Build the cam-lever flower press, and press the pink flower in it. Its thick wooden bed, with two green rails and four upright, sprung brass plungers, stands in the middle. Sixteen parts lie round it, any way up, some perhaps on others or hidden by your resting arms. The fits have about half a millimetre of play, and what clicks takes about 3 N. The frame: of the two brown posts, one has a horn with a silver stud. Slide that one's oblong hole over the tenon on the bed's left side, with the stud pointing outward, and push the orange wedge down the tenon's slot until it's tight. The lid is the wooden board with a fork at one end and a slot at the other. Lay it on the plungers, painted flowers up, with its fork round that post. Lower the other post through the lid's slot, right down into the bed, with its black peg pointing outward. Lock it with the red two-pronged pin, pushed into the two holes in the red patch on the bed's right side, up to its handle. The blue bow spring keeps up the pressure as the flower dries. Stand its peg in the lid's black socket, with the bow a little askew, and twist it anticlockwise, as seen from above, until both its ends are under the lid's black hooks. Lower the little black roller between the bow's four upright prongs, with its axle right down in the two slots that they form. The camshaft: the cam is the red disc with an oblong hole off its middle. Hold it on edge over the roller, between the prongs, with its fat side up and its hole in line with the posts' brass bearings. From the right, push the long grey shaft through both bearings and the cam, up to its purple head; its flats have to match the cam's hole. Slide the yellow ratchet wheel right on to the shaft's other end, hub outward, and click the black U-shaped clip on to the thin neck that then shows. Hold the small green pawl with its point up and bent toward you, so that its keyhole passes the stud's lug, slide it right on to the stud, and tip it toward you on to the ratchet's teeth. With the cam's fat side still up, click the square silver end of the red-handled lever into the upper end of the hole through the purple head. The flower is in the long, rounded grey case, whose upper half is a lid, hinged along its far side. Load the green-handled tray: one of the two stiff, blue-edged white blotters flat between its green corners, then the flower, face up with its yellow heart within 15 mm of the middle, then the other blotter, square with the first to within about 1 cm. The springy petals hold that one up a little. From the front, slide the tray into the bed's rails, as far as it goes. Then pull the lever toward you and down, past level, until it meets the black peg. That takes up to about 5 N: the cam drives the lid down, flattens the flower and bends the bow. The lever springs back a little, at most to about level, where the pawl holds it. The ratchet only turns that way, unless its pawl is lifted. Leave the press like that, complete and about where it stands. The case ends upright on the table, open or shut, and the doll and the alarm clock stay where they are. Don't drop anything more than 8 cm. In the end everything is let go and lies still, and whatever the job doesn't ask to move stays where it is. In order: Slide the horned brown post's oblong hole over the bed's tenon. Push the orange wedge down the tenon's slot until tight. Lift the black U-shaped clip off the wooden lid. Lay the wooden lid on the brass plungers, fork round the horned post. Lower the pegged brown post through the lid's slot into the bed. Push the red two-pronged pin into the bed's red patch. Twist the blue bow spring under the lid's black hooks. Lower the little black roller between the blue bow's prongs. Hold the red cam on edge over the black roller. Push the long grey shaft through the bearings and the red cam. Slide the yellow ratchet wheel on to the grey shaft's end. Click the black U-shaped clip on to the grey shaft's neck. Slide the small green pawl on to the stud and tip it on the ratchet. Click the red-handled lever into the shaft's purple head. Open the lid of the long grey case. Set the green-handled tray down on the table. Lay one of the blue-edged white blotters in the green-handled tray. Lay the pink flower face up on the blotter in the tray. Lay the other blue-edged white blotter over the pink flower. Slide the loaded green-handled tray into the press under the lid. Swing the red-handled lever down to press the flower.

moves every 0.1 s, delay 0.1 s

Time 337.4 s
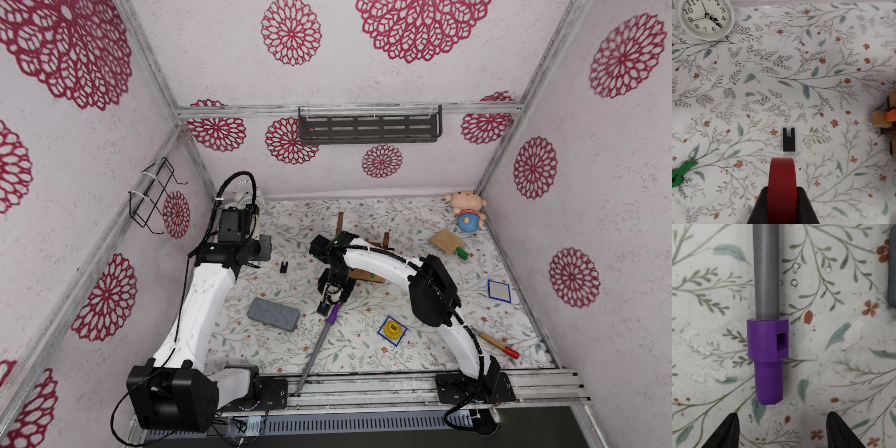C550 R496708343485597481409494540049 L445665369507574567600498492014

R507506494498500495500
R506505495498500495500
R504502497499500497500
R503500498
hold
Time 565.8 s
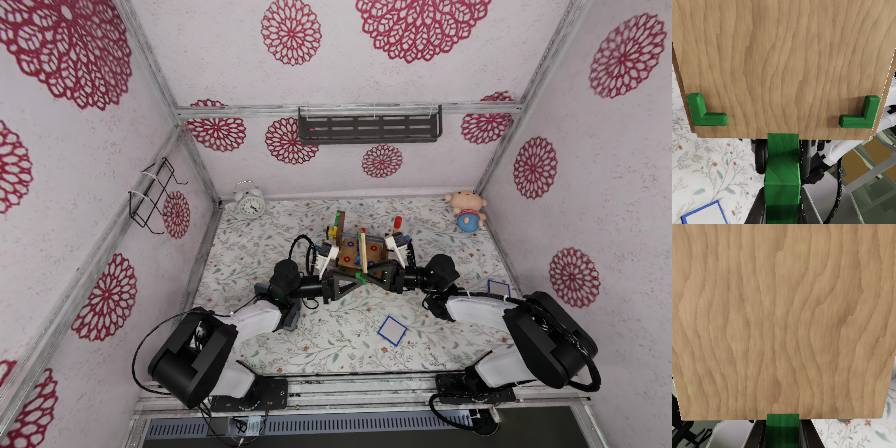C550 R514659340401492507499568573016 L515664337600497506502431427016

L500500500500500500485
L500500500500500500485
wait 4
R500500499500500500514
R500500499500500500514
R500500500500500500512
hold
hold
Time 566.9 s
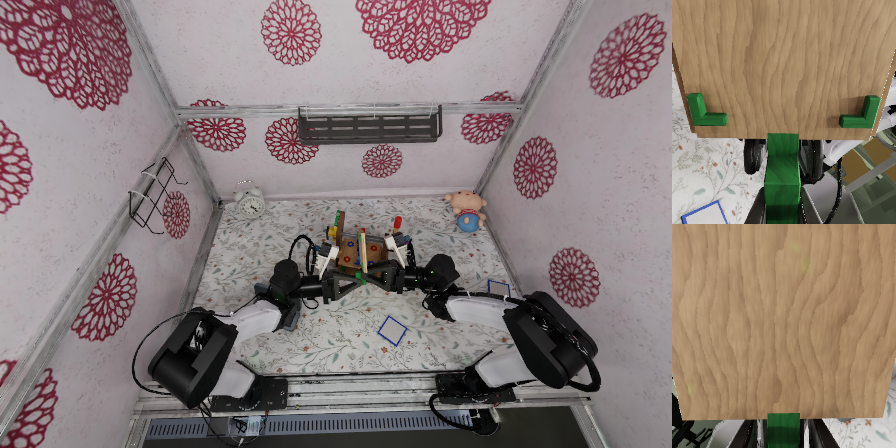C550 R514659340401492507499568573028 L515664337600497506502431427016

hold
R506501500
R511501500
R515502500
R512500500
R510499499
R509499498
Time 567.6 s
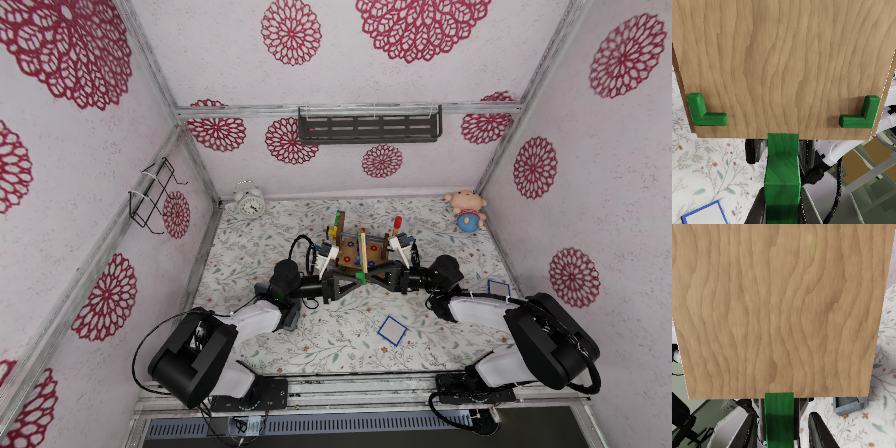C550 R518659340401492506499569573028 L515664337600497506502431427016

R511500499
R512500499
R511500499
R508499499
R505499499
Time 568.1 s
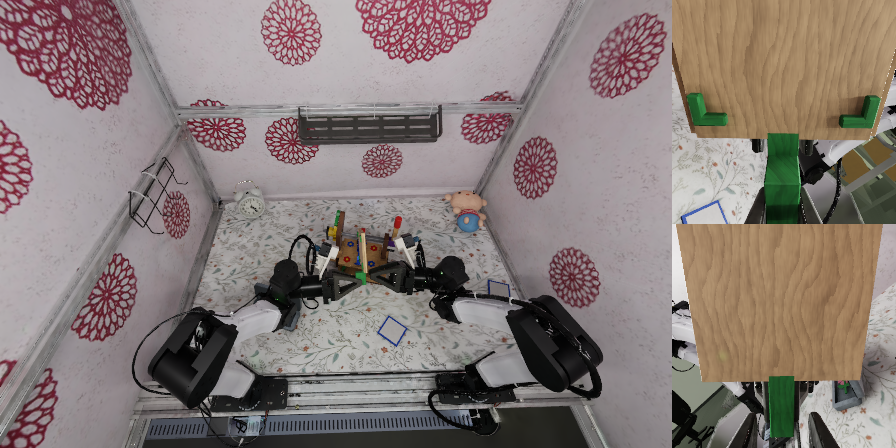C550 R521660340401492506499569573028 L515664337600497506502431427016

R503499499
R503500500
R503500501
R502500501
hold
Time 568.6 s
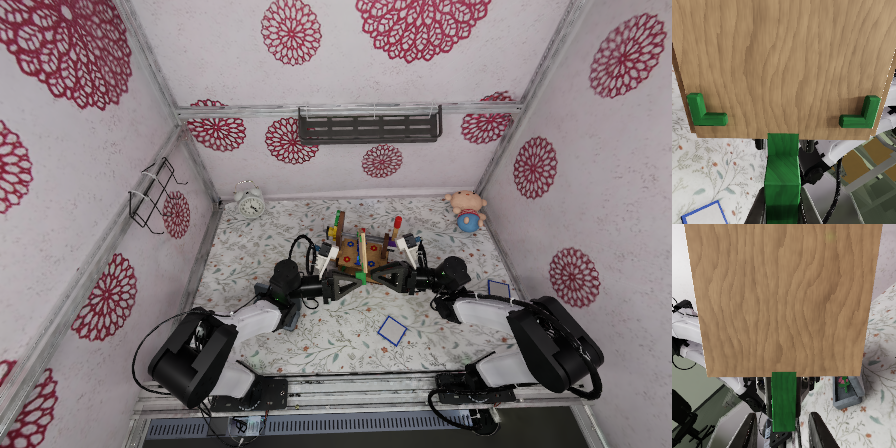C550 R522659339401492506499568573028 L515664337600497506502431427016

hold
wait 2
R502506504498504497540
R503511507497507494540
R506523510494511489540
R508534512492514484529
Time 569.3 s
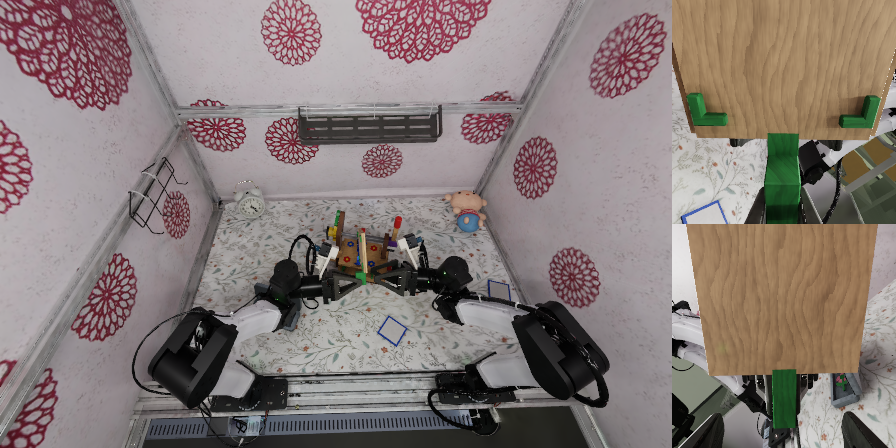C550 R523660339401494510503569573076 L515664337600497506502431427016

R512547510490515480520
R515555506489514476506
R516560498488511474500
R517562492488509472500
R518561486488506471500 L499505501497498503490
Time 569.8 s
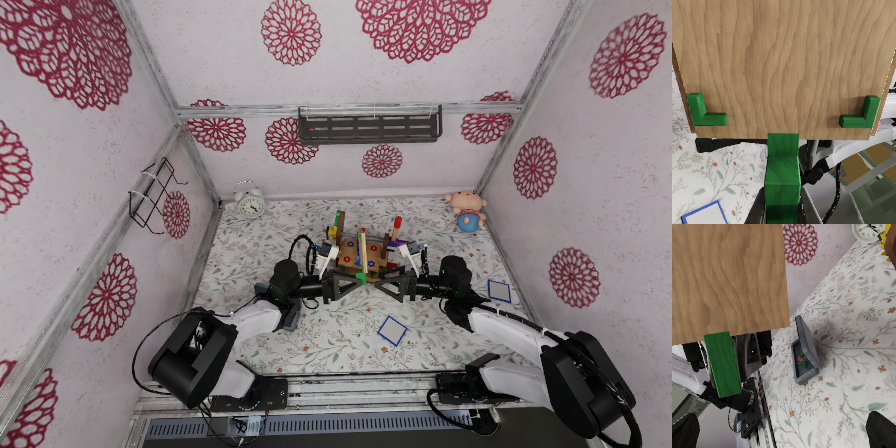C550 R527673341405519525530571564096 L515664337600497506502431427016

R518560483488504470500 L498511503495495506490
R517556481489501469500 L494520503491492511490
R515550479490498470500 L491526503490489515490
R514540481492496470500 L486535500488488519490
R513534481494495471500 L483543497486488522490
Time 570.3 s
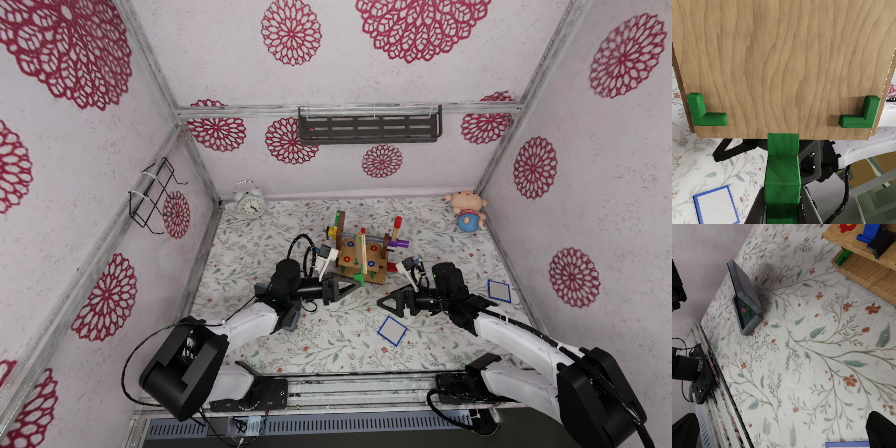C550 R533691335418552523556564553096 L514669338598509515517426435016

R512530483494493471500 L480549493485489524490
R512530484494492471500 L478552490484490525490
R510528486494491471500 L478552486485492526490
R509525487495490471500 L477550484485494527490
R509522489497489471500 L478545483486495527490
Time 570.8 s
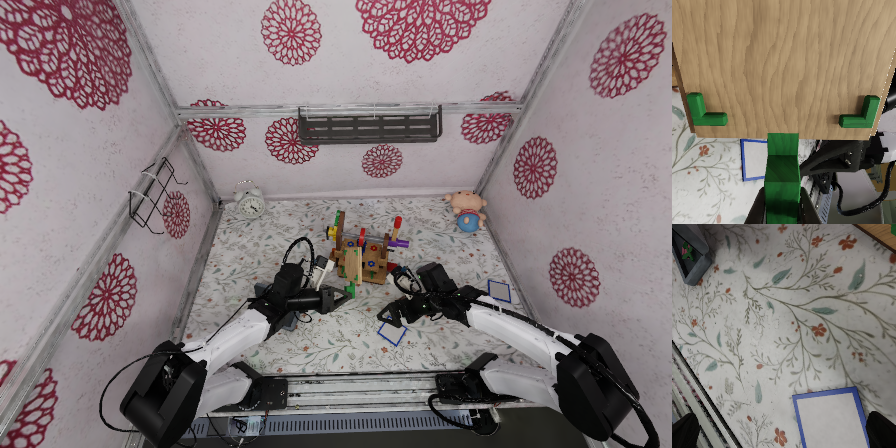C550 R535701330438577512569547555096 L507686334589540521545425451016

R510520491498489472500 L478539485488496527490
R511518490499488472500 L479535485489497527490
R512516490499488472500 L479532485490498528490
R513513490499487472500 L480531487490499529490
R514512491499486472500 L480531489490500530490
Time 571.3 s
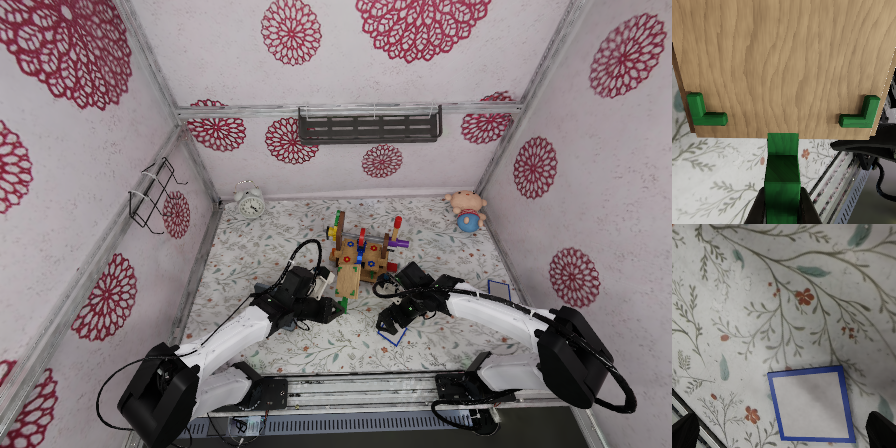C550 R536707327463593505572525565096 L502696329572568516568437461016

R516510490499485472500 L482530491491501531490
R517509489499485472500 L483527492492502531490
R518504494499487475465 L485524492494503530490
R519500499500489478465 L484521493495503530490
R523492512501497488480 L484519493496503528490
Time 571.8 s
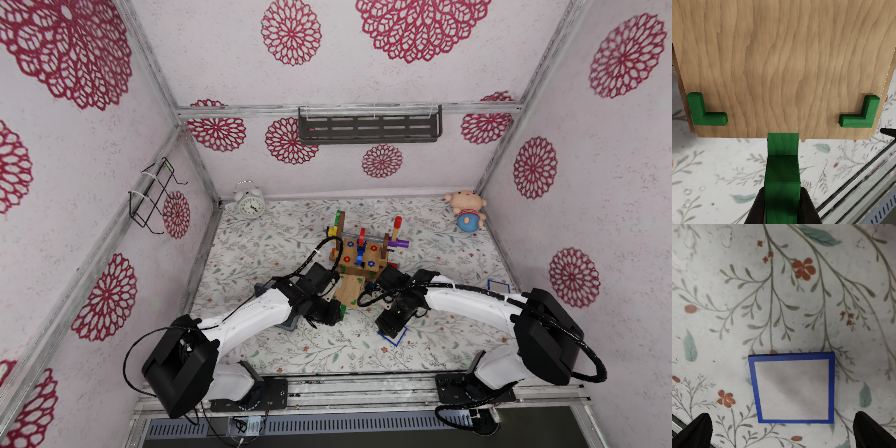C550 R539709326488599503566506575062 L500704328545589507583461462016

R525485521502504496500 L483516494496503527490
R524483524502507502500 L482514494496503524490
R524477527504509505500 L482512494497503523490
R521474526506508507500 L481511493497504523490
R519475524505507507500 L482510493497504522490
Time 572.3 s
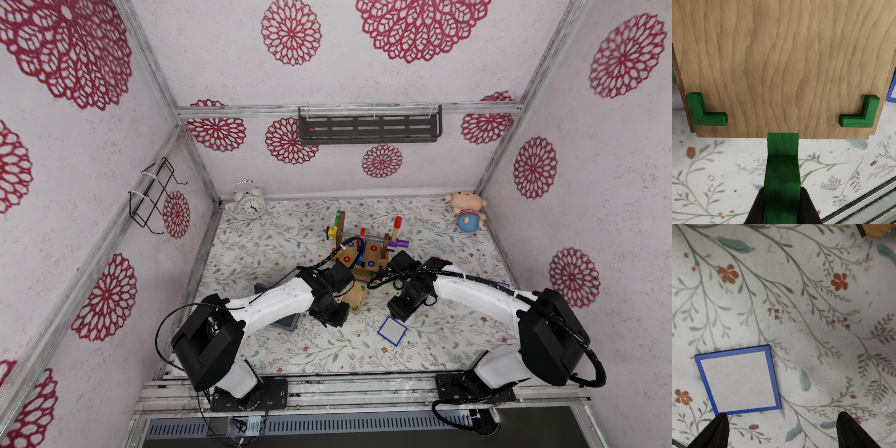C550 R548704337487599511575502566061 L499707327522597503588481456016

R520475523506507507500 L482512494497503520490
R520475520506506507500 L482514494498503518490
R519476518506506507500 L483514494498502516490
R511481512504503505500 L484510494498501512490
R507484510504501504500 L487511496498500509490
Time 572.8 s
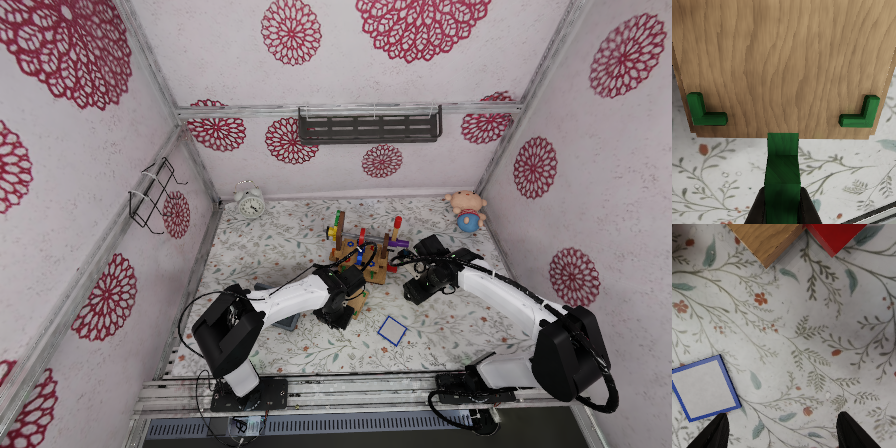C550 R558696346481596522584504554061 L498711327507600502587494452016

R506486508503500503500 L488513497499500508490
R507485508504501504500 L488516496498500507490
R508485508504501504500 L489516496498500507490
R503487506503499503500 L488513495498499506490
R499491503501498502500 L487515494498499506490
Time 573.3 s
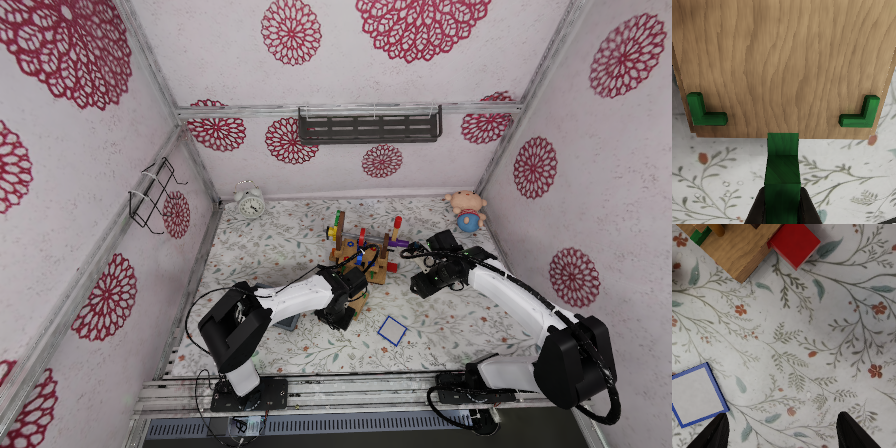C550 R562693349479594527586504550061 L498713328506600503587496451016

R496493501500497501500 L486516493498499506490
R496494501 L486518493498499507490
R496494501 L486519493497499507490
R496494500 L486518493497499507490
R497496499 L486516493497499506490
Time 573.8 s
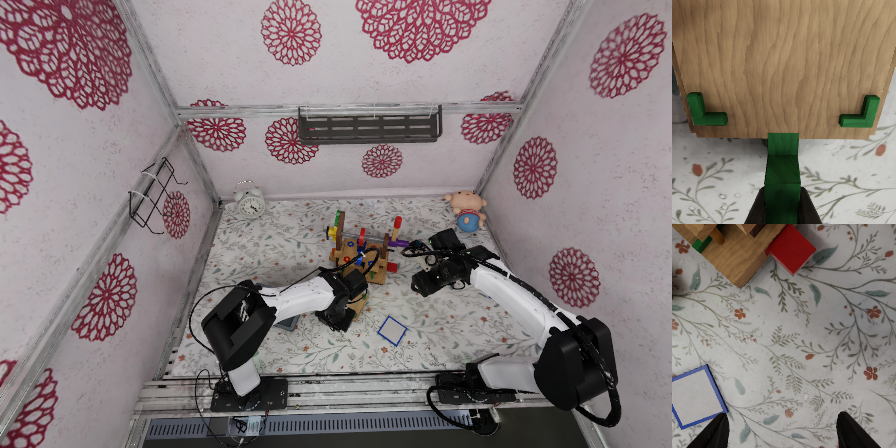C550 R562692350478593529586504551061 L498717328506600503587496451016

R499500498 L485513493498499506490
R500502497 L486510493498499506490
R500502498 L485509493497499506490
R500502499 L486508492497499506490
L485508492497499506490
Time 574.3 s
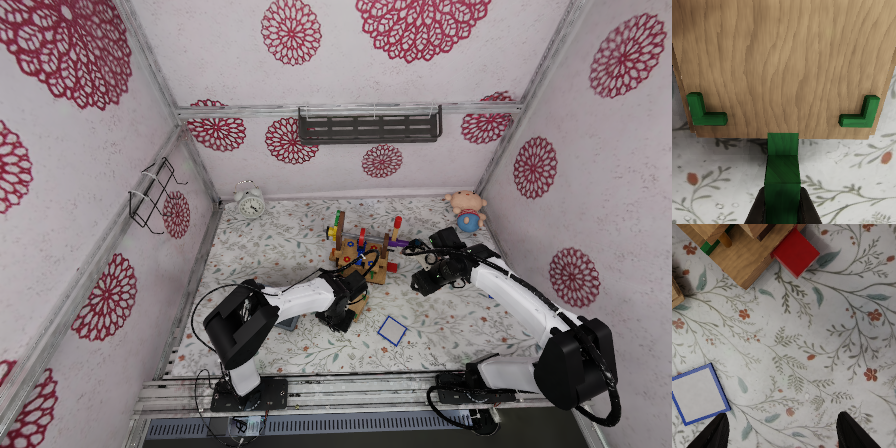C550 R561691350478594527585505552061 L498718328506600503587496451016

L486508493497498506490
L489505495498498505490
L493503497499499503490
L497501498
L497500499
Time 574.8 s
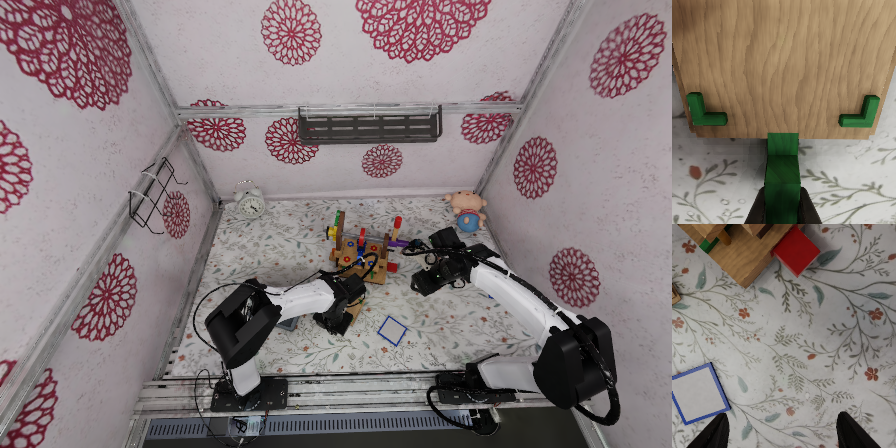C550 R561692349478594527585505552061 L495720326502600501587499451016

L497500499
L497500499
L498500499
L498500499
L498500499
L497500499
L498500499
L498500499
L498500499
L498500499
L498500499
L498500499
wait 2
L499500499499500501526
L499500499499500501526
L500500499499500500521
L507499503
L510499504501500496500
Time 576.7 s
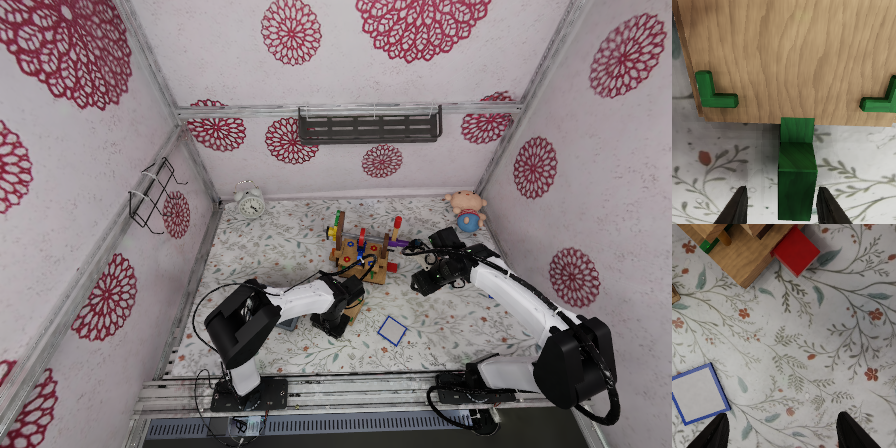C550 R561691350478594527585505552061 L492720325497600500587502451041

L510499504501500496500
L509499504501500496500
L508499503501500497500
L507499502
L505499502
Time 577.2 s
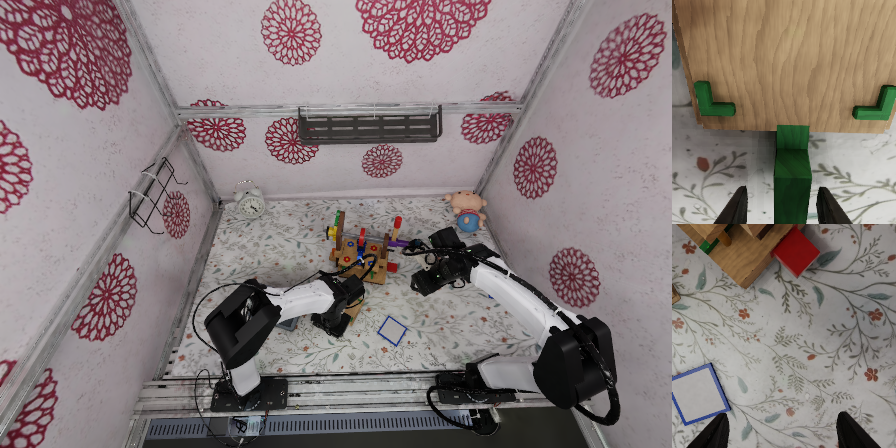C550 R561691350478594527585505552061 L494720326499600501587501451041

L504499501
L502490500
L500482499
L499475499
L497470498
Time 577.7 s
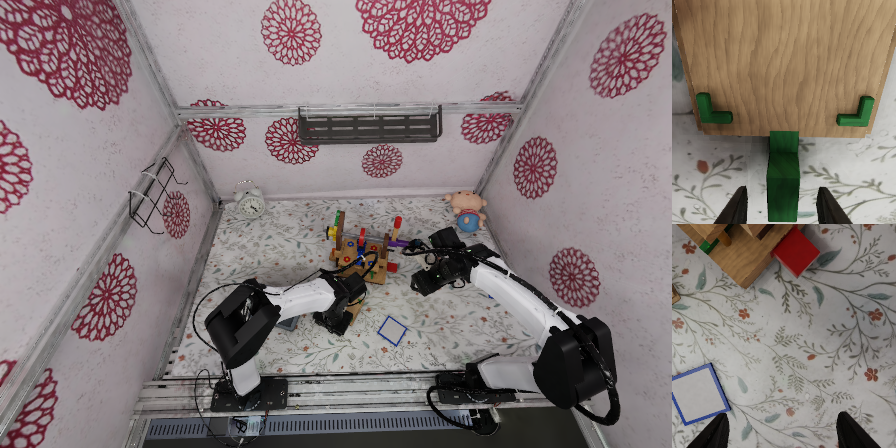C550 R561691350478594527585505552061 L496717327500600501587501452041

R492506494498497498530 L495475496
R484512488496494496530 L494483495
R476518480493491494516 L492483496500499500500
R474523475491490492500 L492478499
R480521476492492492500 L493474501500499499500
